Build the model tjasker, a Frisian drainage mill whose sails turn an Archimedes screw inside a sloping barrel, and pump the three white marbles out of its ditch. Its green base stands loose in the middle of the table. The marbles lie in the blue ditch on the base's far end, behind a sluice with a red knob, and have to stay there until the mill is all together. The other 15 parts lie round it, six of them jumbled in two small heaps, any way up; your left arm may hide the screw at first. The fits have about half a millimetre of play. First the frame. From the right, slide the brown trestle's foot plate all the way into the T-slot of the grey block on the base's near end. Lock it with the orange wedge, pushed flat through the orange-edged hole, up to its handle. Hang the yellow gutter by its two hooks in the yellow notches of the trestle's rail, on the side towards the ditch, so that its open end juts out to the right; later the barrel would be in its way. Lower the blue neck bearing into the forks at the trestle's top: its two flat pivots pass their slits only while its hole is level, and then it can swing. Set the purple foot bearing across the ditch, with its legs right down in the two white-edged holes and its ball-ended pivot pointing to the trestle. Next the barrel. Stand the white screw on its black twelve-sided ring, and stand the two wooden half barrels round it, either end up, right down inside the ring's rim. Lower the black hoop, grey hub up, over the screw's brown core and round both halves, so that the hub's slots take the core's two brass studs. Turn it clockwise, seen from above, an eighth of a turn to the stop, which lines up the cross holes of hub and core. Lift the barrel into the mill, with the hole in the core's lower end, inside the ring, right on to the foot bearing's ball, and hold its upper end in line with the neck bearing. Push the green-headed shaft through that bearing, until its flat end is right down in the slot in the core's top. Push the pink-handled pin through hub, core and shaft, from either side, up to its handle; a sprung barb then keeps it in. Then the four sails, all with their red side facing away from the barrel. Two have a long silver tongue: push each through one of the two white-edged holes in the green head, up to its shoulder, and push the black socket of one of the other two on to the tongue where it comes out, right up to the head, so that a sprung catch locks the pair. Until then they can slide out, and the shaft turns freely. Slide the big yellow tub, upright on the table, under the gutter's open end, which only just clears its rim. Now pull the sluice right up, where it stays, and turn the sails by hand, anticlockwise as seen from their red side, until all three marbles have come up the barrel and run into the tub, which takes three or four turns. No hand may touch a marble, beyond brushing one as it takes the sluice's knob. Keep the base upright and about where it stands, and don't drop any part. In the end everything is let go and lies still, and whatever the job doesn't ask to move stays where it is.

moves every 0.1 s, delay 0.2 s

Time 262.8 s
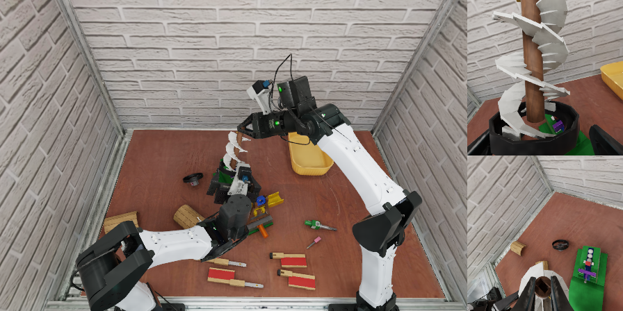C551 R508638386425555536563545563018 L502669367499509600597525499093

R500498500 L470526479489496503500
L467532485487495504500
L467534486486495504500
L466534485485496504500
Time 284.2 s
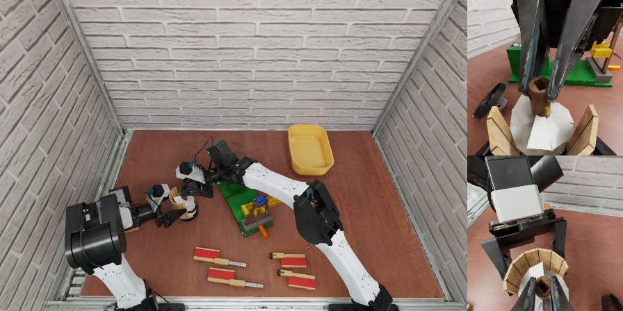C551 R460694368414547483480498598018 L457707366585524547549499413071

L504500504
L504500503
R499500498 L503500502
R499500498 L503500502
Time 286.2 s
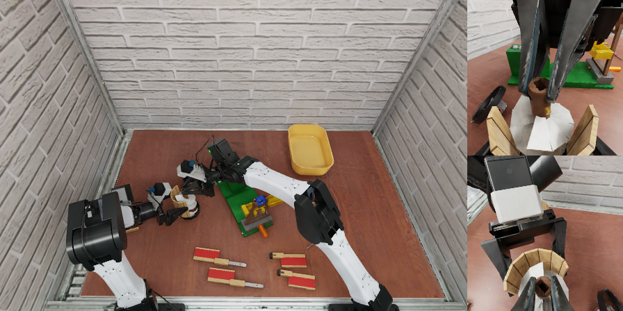C551 R461694369414548485481498598018 L458707367586523546548499412071

R497501496 L494499498
R497501496 L495500498
R498501497 L496501499
R498501497 L497501500
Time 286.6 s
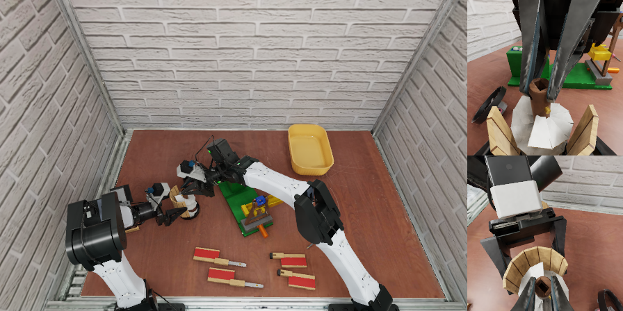C551 R461694369414548485481498598018 L457706367586521546547499412071

R498501497 L498501500
R498501497
R498501497
R499501498
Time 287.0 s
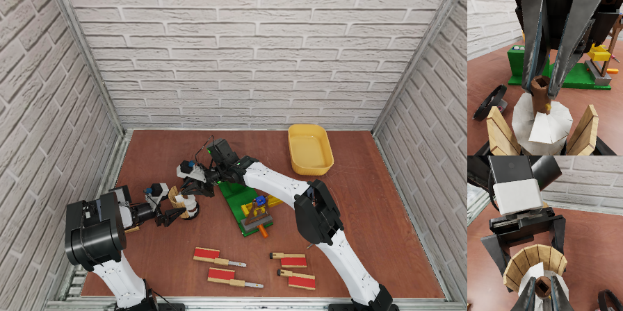C551 R461694368414548484481498598018 L457707367586521546548498412071

hold
hold
hold
hold
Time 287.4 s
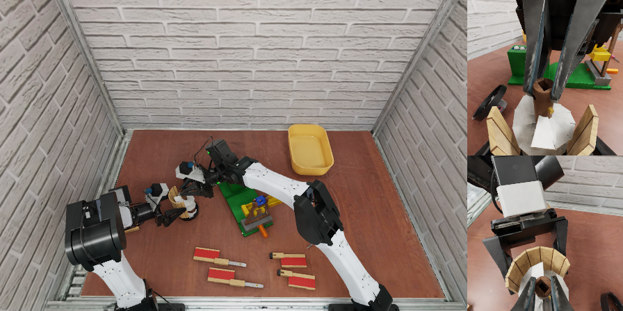C551 R460694368414548484480497598018 L457707367586521546548498412071

L499501502500500502490
L499501503
L501501503
L504501503
L504501502
L502501502
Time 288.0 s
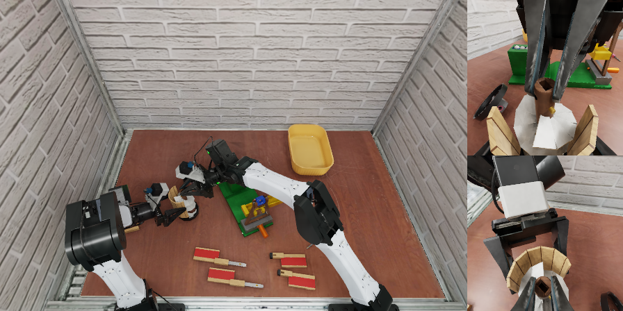C551 R460694368414548484480497598018 L457707367586522546548498412071

L502501502
L502501501
L502501501
L502501501
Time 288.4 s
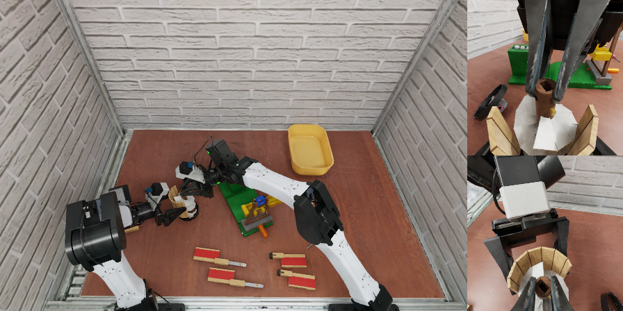C551 R460694368414548484480497598018 L457707367586522546548497412071

L502501502
L501501502
L501501501
hold
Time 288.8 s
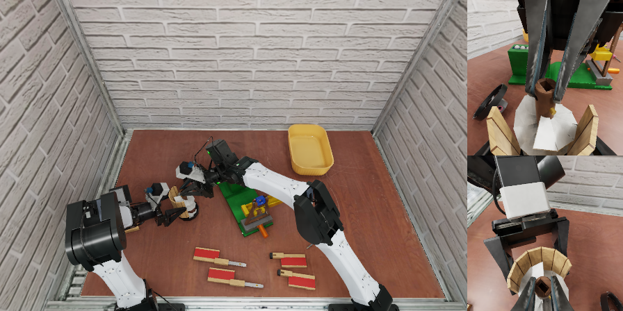C551 R461694368414548484480497598018 L457707367586522547548497413071

hold
hold
L499501499501500502490
L497501498501499502490
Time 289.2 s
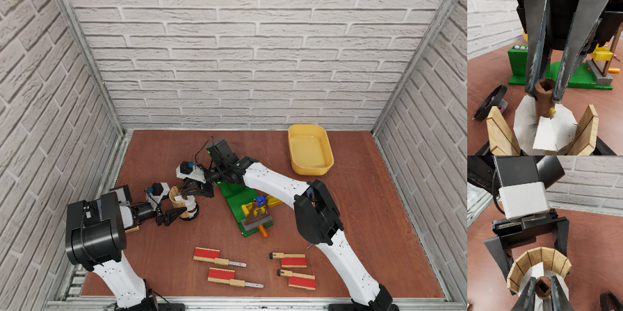C551 R461694368414548484480497598018 L457707367586522547548498412071

L499501498
L501500499
L502501500
L502500501
L502498502
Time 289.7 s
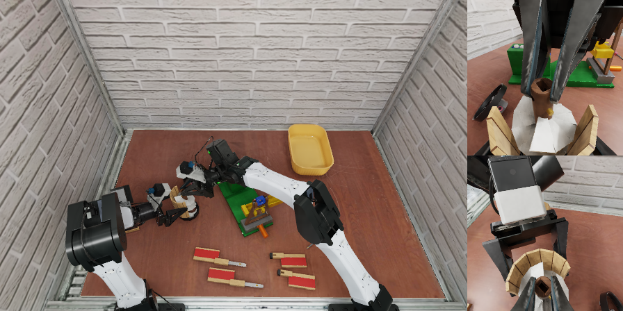C551 R461694368414548484480497598018 L458707367585524547549500413071

L502498502
L501498501
hold
L498498500
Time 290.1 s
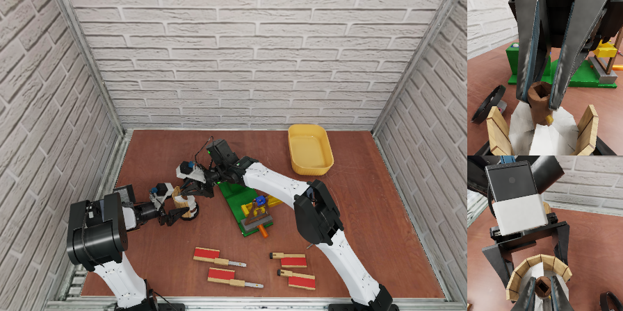C551 R461694368414548484480497598018 L459708368584525547549501413071

L499498500
L499498499
L499498499
L499498499
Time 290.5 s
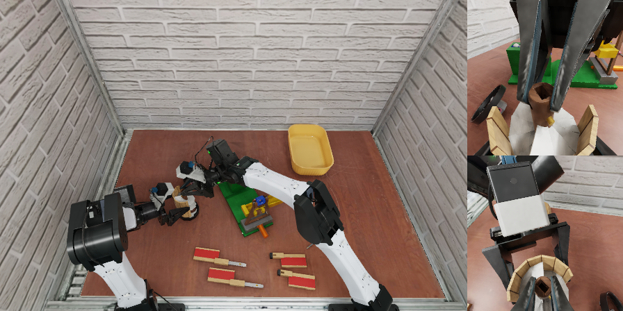C551 R461694368414548484480497598018 L459708368584525548549500413071

L500498499
L500498499
hold
hold
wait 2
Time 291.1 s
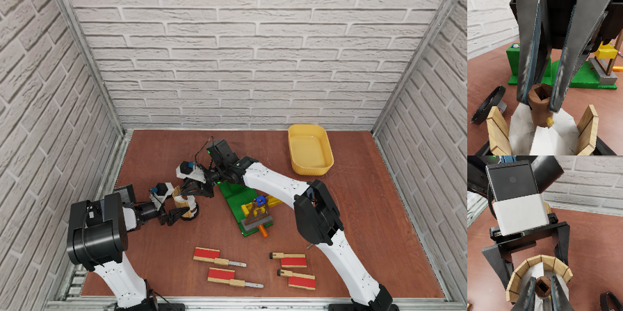C551 R461694368414548484480497598018 L459707368585524548549500413071

hold
hold
hold
hold
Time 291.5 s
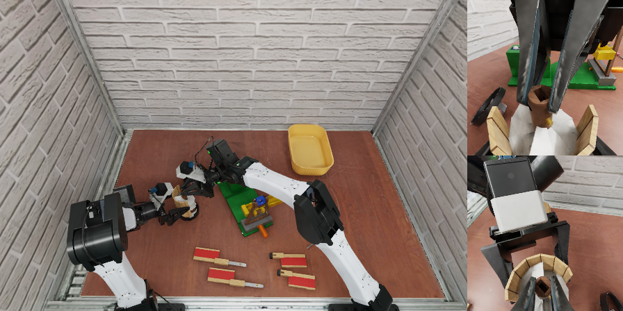C551 R461694368414548484480497598018 L459707368585523547549501413071

L499502501
L497503501498499499490
L499505501
L501505501
L502505501
L502506501
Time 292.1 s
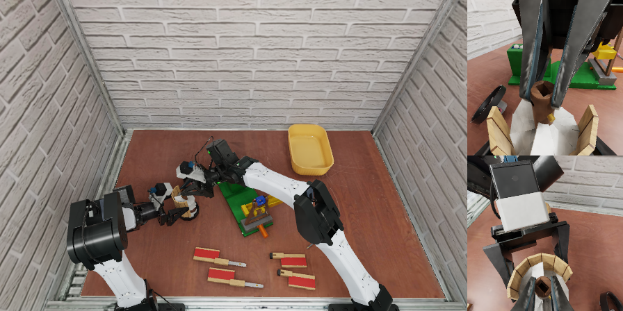C551 R461694368414548484480497598018 L459708368585523548549499413071

L502507500500500502490
L502509501
L502511501498499504490
L501513501498499504490
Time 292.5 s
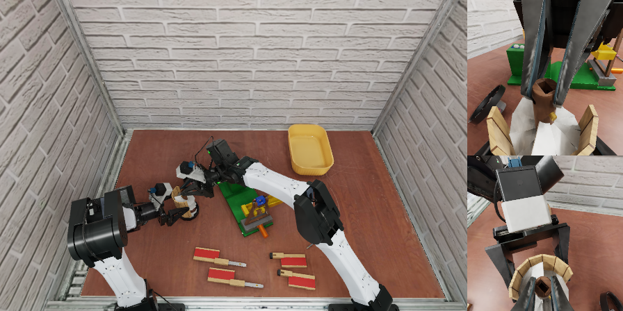C551 R461694368414548484480497598018 L459708368585522547549498413071

L501512501498499504490
L501513500497498504490
L500514500496497504490
L500513500496497504490
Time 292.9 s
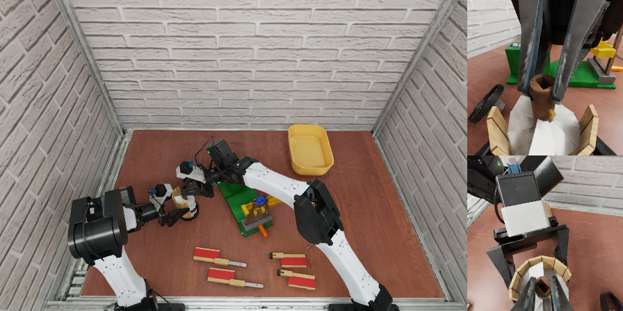C551 R461694368414548484480498598018 L459710368586522547548498412071

L500514499495497505490
L500514499495497504490
L500513499496498504490
L500512499496498504490
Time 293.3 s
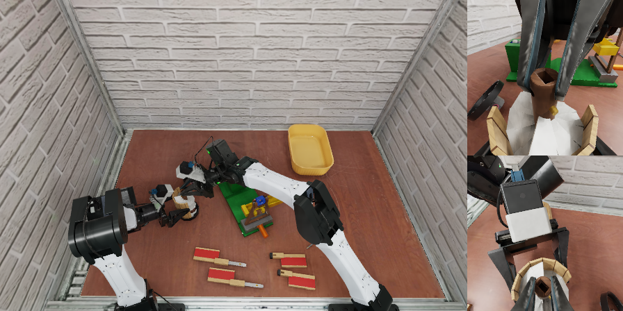C551 R461694368414548484480498598018 L459711368585523547549498413071

L500512499496498504490
L500500500500500500490
hold
hold
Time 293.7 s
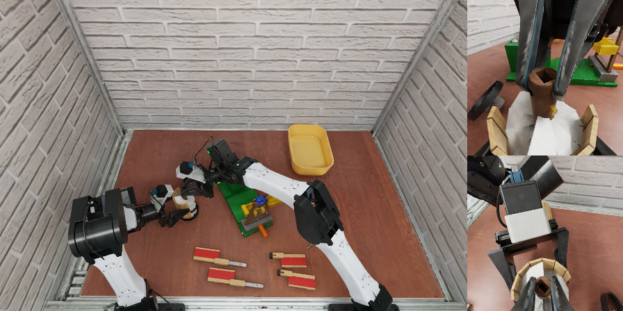C551 R461694368414548484480498598018 L459711368585523547549498413071

hold
L501500500500500500520
L501500500500500500520
L500500500500500500518
hold
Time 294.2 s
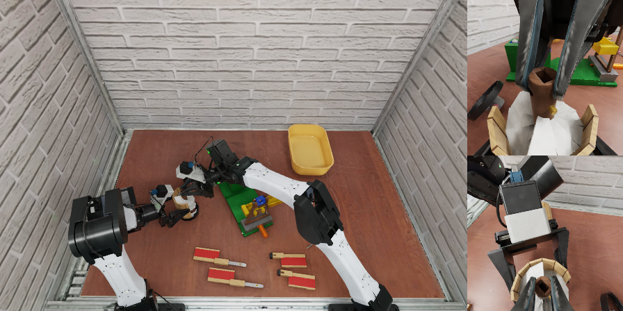C551 R461694368414548484480498598018 L459711368585523547549498413081

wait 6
L494500497
L487499494
L481496490499500501500
L477492487
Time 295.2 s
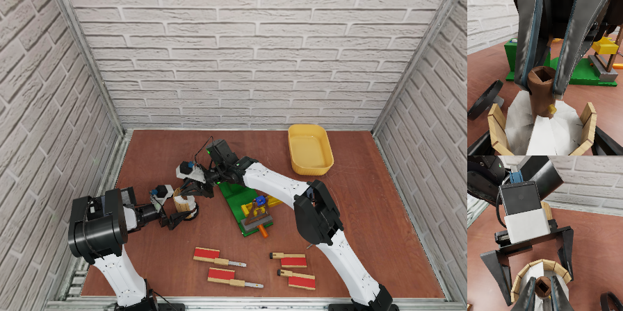C551 R461694368414548484480498598018 L458711367585524547549498413090

L479490483498502500500
L481489480496503500500
L483489477490504500500
L485491474484505500500
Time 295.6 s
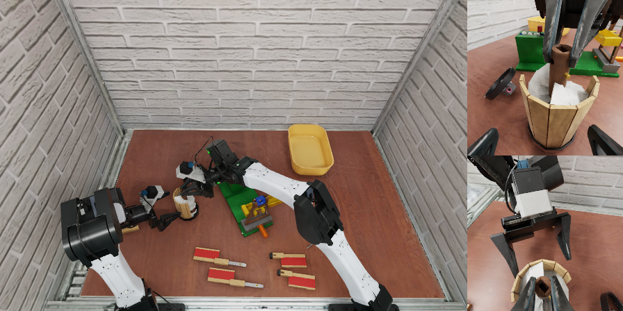C551 R461694368414548484480498598018 L449711366583528549551498414090

R500499500 L487493468477507500500
R500497500 L490493462472509501500
R500497500500504500490 L493493461473511505500
R500497500500508500490 L495494462475514509500
